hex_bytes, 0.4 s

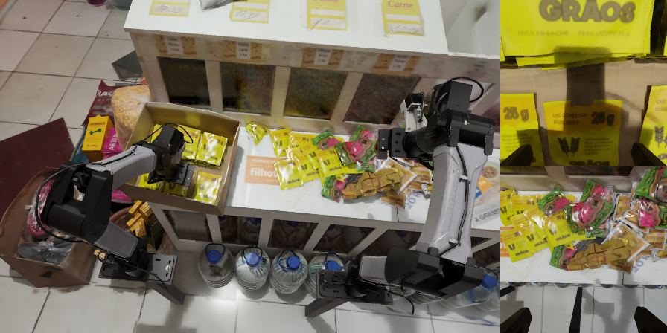R 374 609 426, 3 89 46, 100 0 -7, 91. L -223 876 491, 3 96 28, 98 3 -19, 86. Camera 919, 2 85 52, 100 -2 0

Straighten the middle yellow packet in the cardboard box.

8008008008008008000078808033007E38997F4117
